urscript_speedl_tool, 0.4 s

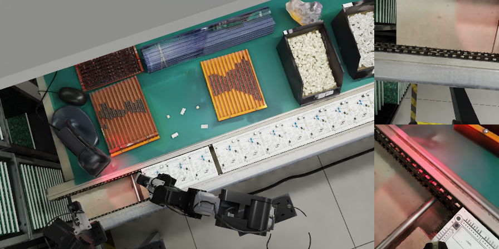R -138 1320 43, -68 65 33, 43 -1 90, 6. L -304 1233 -114, -7 99 15, 91 0 42, 30. Camera 1337, 0 98 19, 100 0 0

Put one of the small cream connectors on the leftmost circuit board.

speedl(in_tool([-0.018, 0.001, 0.017, 0.00, 0.00, 0.00]), a=5) # right
rq_move(251) # right
speedl(in_tool([0.000, 0.000, 0.000, 0.00, 0.00, 0.00]), a=5) # left
rq_move(172) # left
